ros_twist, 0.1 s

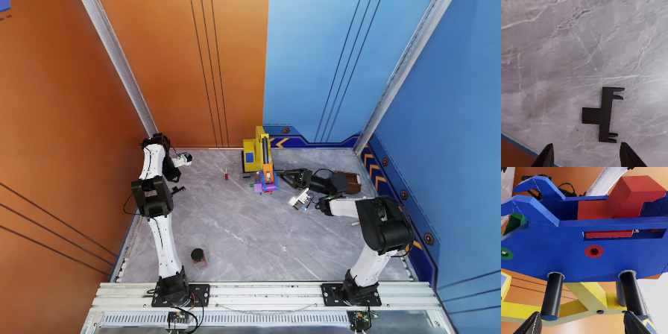R 362 -77 252, 24 96 16, -46 -3 89, 64. L 482 426 84, 11 0 -99, -78 -62 -8, 53. Camera -128 55 874, 65 0 -76, 0 -100 0

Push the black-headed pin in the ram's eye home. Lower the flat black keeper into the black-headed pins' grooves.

right_twist: {linear: {x: 0.000, y: 0.000, z: 0.000}, angular: {x: 0.00, y: 0.00, z: 0.00}}
right_gripper: {position: 0.064}
left_twist: {linear: {x: 0.007, y: 0.005, z: 0.001}, angular: {x: 0.01, y: -0.04, z: 0.00}}
left_gripper: {position: 0.052}
